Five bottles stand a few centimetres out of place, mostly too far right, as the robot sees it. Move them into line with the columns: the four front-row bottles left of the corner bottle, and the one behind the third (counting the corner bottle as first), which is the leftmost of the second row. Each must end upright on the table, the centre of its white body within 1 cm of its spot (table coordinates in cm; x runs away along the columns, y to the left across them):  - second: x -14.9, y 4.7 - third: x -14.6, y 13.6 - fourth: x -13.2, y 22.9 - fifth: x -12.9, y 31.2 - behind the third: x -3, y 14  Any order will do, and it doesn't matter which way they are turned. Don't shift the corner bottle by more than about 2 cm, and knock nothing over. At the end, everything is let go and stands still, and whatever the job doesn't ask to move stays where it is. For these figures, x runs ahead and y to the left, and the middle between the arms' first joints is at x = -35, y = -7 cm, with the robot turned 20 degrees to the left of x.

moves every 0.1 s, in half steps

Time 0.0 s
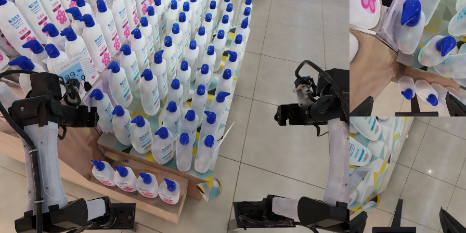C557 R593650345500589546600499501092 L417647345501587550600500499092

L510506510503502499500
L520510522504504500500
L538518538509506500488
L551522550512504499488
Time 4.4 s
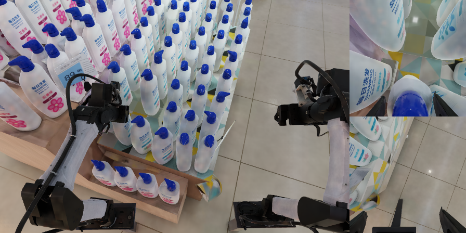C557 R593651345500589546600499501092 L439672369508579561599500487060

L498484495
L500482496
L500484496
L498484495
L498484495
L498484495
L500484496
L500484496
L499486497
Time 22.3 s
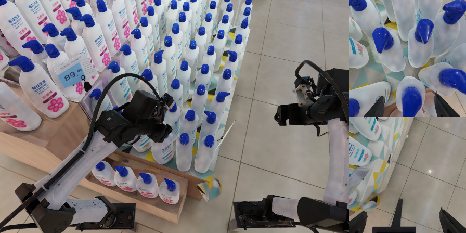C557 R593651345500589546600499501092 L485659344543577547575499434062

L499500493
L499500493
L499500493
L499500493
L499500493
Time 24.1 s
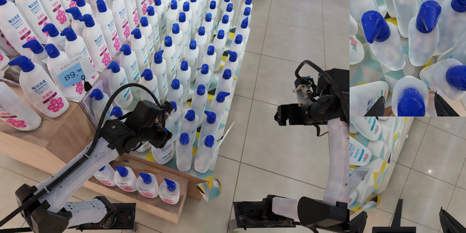C557 R593651345500589546600499501092 L484667343542577548576500435062

L501514498
L501516498
L500516500
L501510498
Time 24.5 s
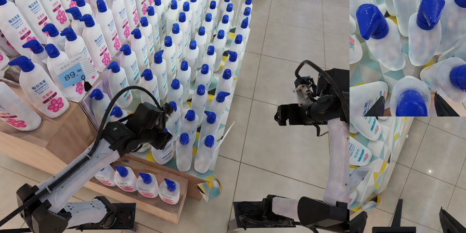C557 R593651345500589546600499501092 L485670343542577548576500435062

hold
hold
hold
hold
L500500500500502500460
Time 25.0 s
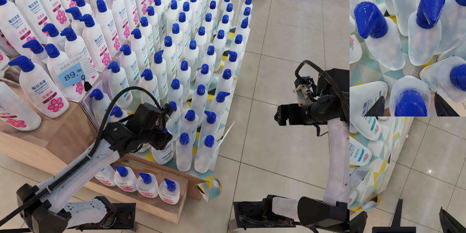C557 R593651345500589546600499501092 L485670343542577548576500435052

L500500500500502500460
L500500500500502500480
L500500500500500500484
L500500500500500500484
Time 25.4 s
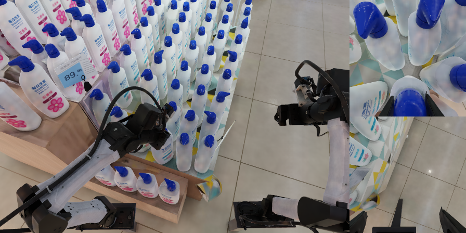C557 R593651345500589546600499501092 L485670343542577548576500435037

L499500502500500500484
L503466506507502495490
L510432512515502490490
L506414514515502490490
L500396518515502490490
L493398535516502486490
L487402550521502482490
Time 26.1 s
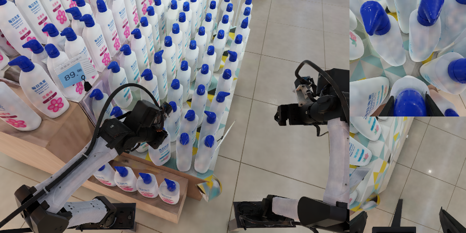C557 R593651345500589546600499501092 L482667343540579546576499435037

L486418547522502484490
L494428537518504487490
L507444526518506487490
L513460523517506484490
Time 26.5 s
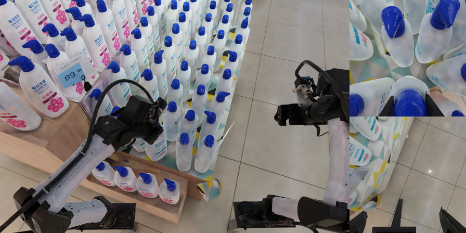C557 R593651345500589546600499501092 L479666346539579548577501436037

L513474518515506485490
L506490510510504490490
L500490504506504492490
L502474508510504490490
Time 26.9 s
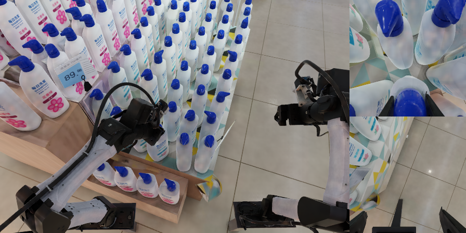C557 R593651345500589546600499501092 L480670347541578548576500435037

L501474507509502491490
L502480505506502494490
L500484504505502496490
L500490504504502497490
L498496504501502498490
L496500503
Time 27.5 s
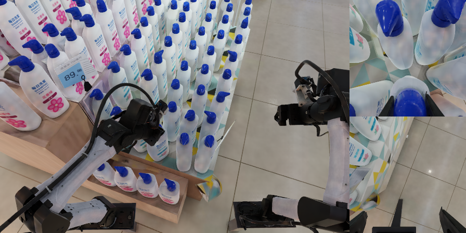C557 R593651345500589546600499501092 L479670347541577548576500435037

L496500503500502500526
L498498504500502500526
L498498504500502500517
L498498504
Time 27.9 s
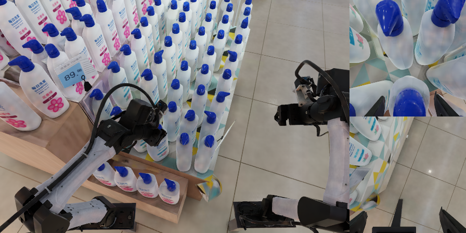C557 R593651345500589546600499501092 L479670346541577549576500435061

L498498504
L498498504
L498498504
L498498504
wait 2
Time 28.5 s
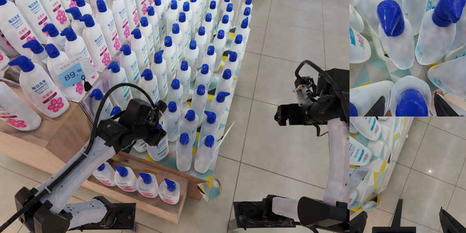C557 R593651345500589546600499501092 L479670347542577549576501435061

hold
hold
hold
L501482503
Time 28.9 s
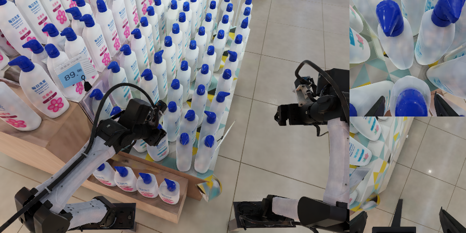C557 R593651345500589546600499501092 L479670347542577548575500434061

L501468503
L506430510501498498500
L509404516501496498500
L524418544504494497500
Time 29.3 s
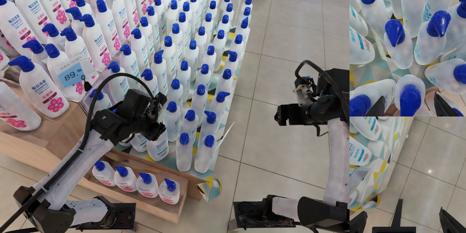C557 R593651345500589546600499501092 L480658348542577548575500434061

L535448566504490497500
L536484569497488501500
L532500571496486503500
L532500571500486500500
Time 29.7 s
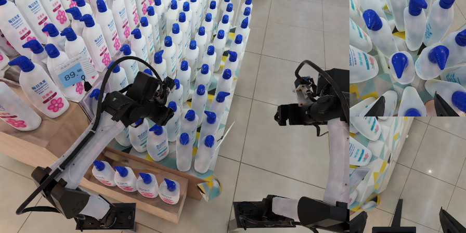C557 R593651345500589546600499501092 L487654359542577548577499436061

L528500567502486501500
L518502552502486501500
L514504546502488501500
L512506542502488501500
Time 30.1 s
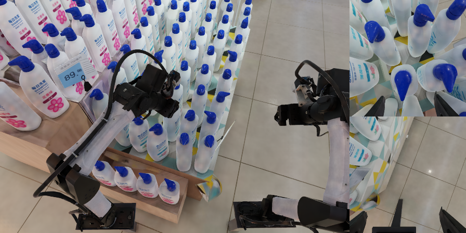C557 R593651345500589546600499501092 L491655366540578549579499438061

L511510540502488501500
L508512536502490501500
L506508531504490500500
L506504528504490500500
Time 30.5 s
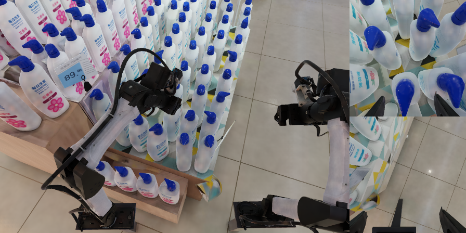C557 R593651345500589546600499501092 L493657370539577550580499440061

L505506525502490501500
L505510525502490501500
L506512523502492501500
L503510520502492501500
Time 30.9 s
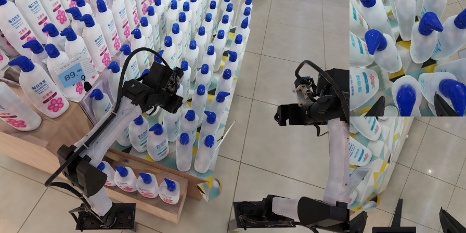C557 R593651345500589546600499501092 L494658372539577550580499441061

L501508516502492501500
L499506515502492501500
L498504512502492501500
L498506512501494503500
L498506512501494503500
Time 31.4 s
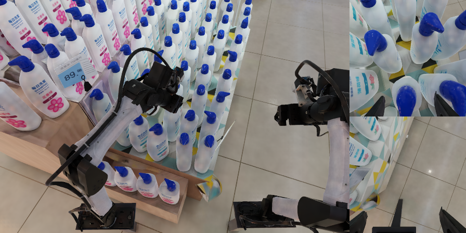C557 R593651345500589546600499501092 L494658372539577550581498441061

L498504512501494503500
L498502512504494502500
L497502510504494502500
L497504510502494501500
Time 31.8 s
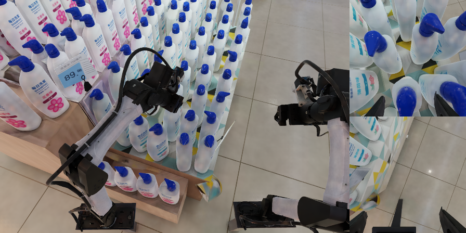C557 R593651345500589546600499501092 L495658372539577551581498441061

L495504509501494503500
L495504509501494503500
L497504510501494503500
L497504510501494503500
L497504510501494503500
L497504510501494503500
L497504510501494503500
L496504507502494501500
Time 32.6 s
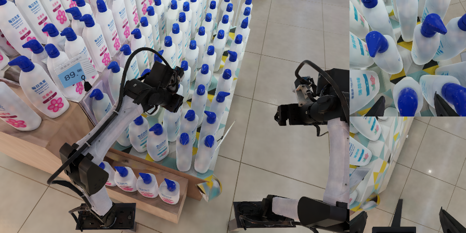C557 R593651345500589546600499501092 L494659373537577551581499442061

L498502504
hold
hold
hold
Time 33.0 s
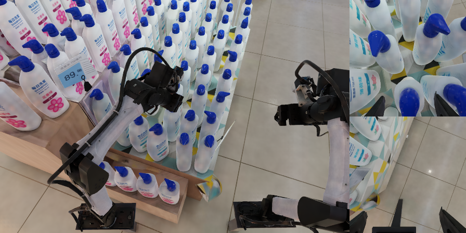C557 R593651345500589546600499501092 L494659374536577552582500443061

hold
hold
L498516495
L497530494
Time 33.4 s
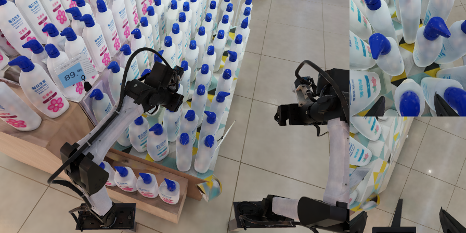C557 R593651345500589546600499501092 L494660375537577553583500443061

L493540487
L492528485
L491514484
L491504486
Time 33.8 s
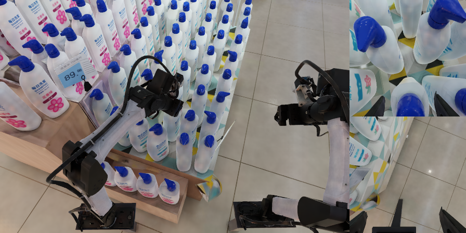C557 R593651345500589546600499501092 L494668374536578552583500444061

L493502487
L493500487
L493500487
L493500487
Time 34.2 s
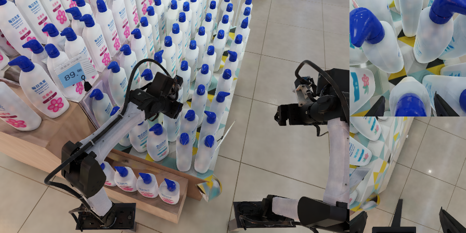C557 R593651345500589546600499501092 L494670374536578552583500444061

L495500488
L495496488
L494492490
L494486490
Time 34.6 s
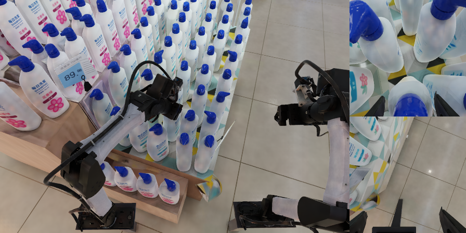C557 R593651345500589546600499501092 L493672373536578551583500444062

L496486491
L496486491
L496486491
L496486491
L496486491
L496486491
L496486491
L496486491
L496488491
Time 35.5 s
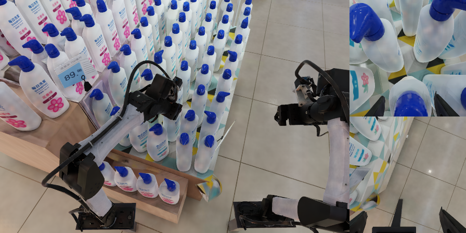C557 R593651345500589546600499501092 L493671373536577552583500444062

L498494495
hold
hold
hold
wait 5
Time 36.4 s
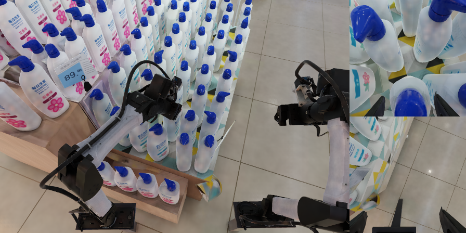C557 R593651345500589546600499501092 L493670372536577553583500444062

L501502498499500502460
L501502498499500502460
L500502500499500502480
L500502500499500502484
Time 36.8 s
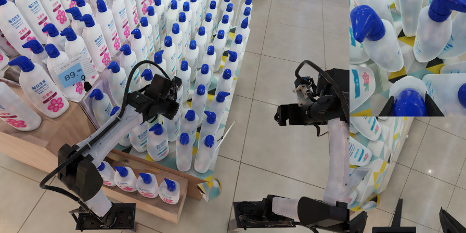C557 R593651345500589546600499501092 L493670372536577553583499444037

L500502500499500502484
L500502500499500502484
L503460506507500495490
L508416511516500491490
L504396514516502491490
L501376519517502489490
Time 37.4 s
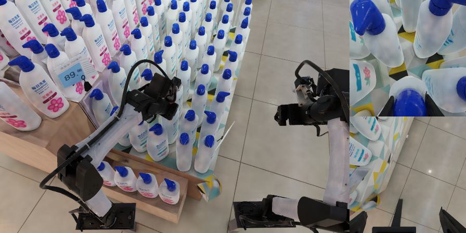C557 R593651345500589546600499501092 L491669370534580550583500444037

L495380536522502484490
L483392550525500482490
L478414545524502485490
L486424535520504488490
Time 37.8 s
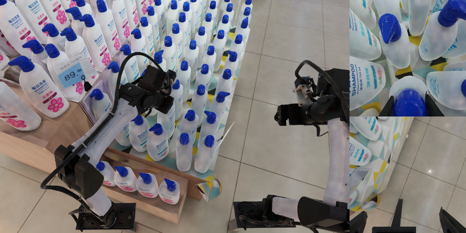C557 R593651345501589546600499501092 L487664374534578552584500446037

L502444526520506488490
L512464520519506485490
L513482514515506488490
L505494503509506491490
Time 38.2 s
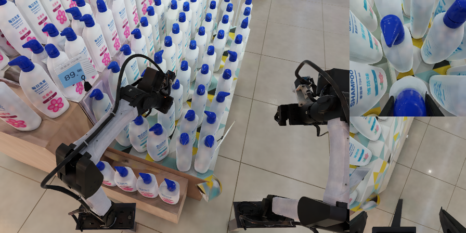C557 R593651345501589546600499501092 L487668376534578553584500445037

L502486501508504493490
L507462508515504490490
L504470505511504492490
L503476504508504493490
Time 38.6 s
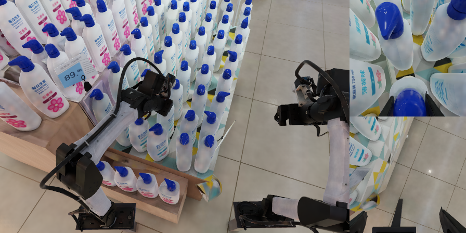C557 R593651345501589546600499501092 L487670376534578553583501445037

L503482504506504494490
L501488503505504496490
L502494501502504496490
L502500501
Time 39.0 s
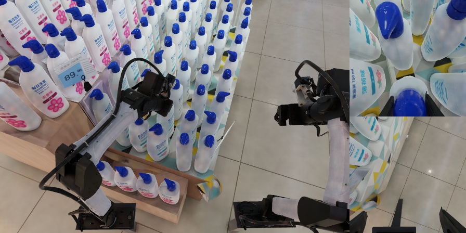C557 R593651345501589546600499501092 L486670376535577553583501445037

L500502500499504497490
L502502501498504499526
L501502503498504499526
L501500503499504497518
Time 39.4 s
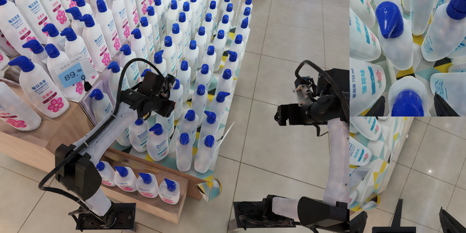C557 R593651345501589546600499501092 L486670376535577553583501445062

hold
hold
hold
hold
hold
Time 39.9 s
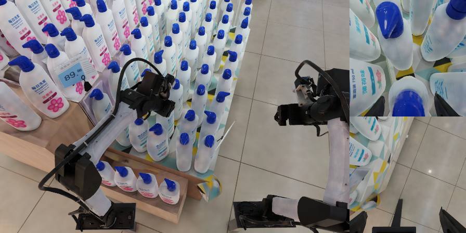C557 R593651345501589546600499501092 L486670376536577553583500444062

hold
hold
hold
hold
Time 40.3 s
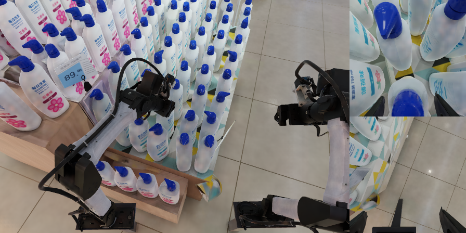C557 R593651345501589546600499501092 L486670376537577552582499443062

hold
L502486501
L501470503
L505430496
L510396494
L524414472505498498500
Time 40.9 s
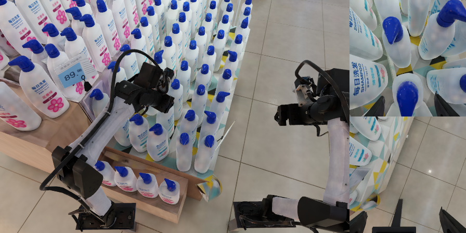C557 R593651345501589546600499501092 L486659374536577552582499443062

L538446450505496498500
L539476430
L534474423502492501500
L525476418503490499500
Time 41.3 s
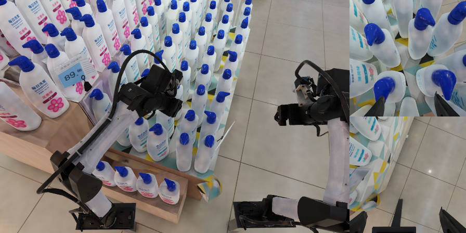C557 R593651345501589546600499501092 L494655364538577551581499441062

L523488415502488501500
L523500415501488503500
L522504421501486503500
L515502429501486503500
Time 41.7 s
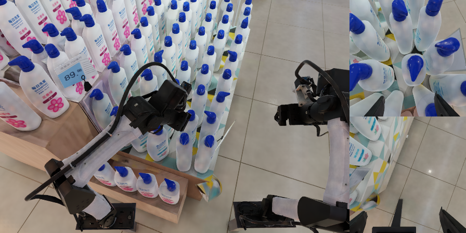C557 R593651345501589546600499501092 L500655351538577551581499441062

L505500448501486503500
L501502460502486501500
L498508465504488502500
L501510464504490502500
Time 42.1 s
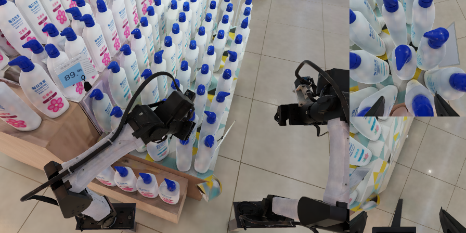C557 R593651345501589546600499501092 L502656344536578551583499444062

L502504471504490500500
L501500478504492500500
L499498481504492500500
L499498481504492500500
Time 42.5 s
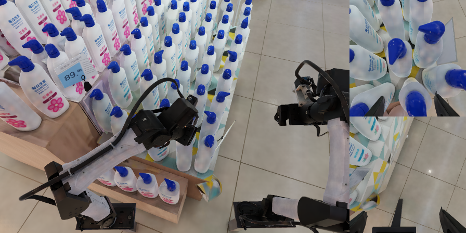C557 R593651345501589546600499501092 L504658341534578552583500445062

L499500481504494500500
L499502481505494498500
L498500483505494498500
L496496486504494500500
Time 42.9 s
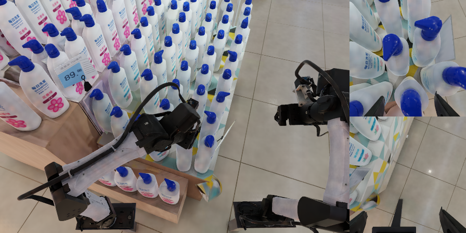C557 R593651345501589546600499501092 L505659339534578552584500445062

L495494493504494500500
L494494494504496500500
L495494493
L495494493
L494494494
L495494493
L495494493
L494494494
L494494494
L495494493
L495494493
L495494493
L493506492
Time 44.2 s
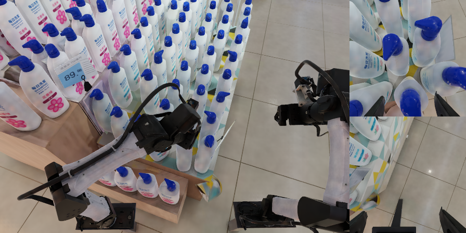C557 R593651345501589546600499501092 L505659338534578553584500446062

L493520492
L493530492
L494532494
L494528494
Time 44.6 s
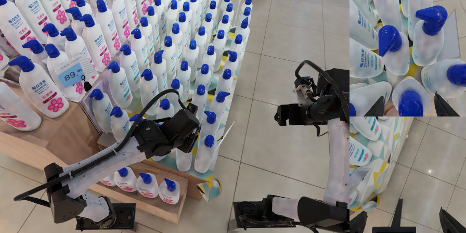C557 R593651345501589546600499501092 L504665338534578553584500446062

L494520494
L494514494
L496510495
L496510495
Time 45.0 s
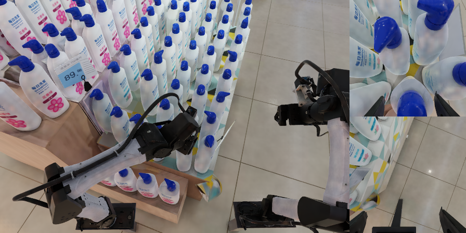C557 R593651345501589546600499501092 L504668338534578553584500446062

L496510495
L496512495
L497506494
L497500494
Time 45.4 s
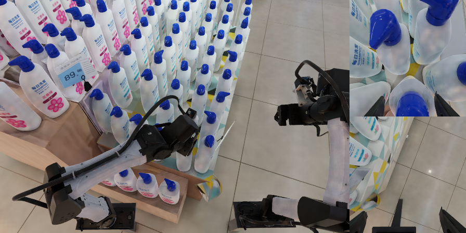C557 R593651345501589546600499501092 L504671338534578553584500446062

L497494496
L497494496
L497494496
L497494496
L497494496
L497494496
L496496498
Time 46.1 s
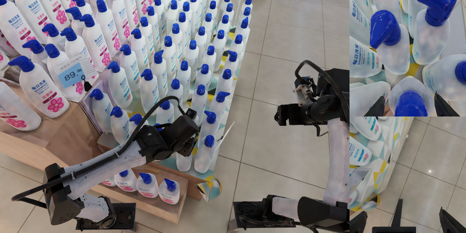C557 R593651345501589546600499501092 L504670337534577554584500446062

hold
hold
hold
hold
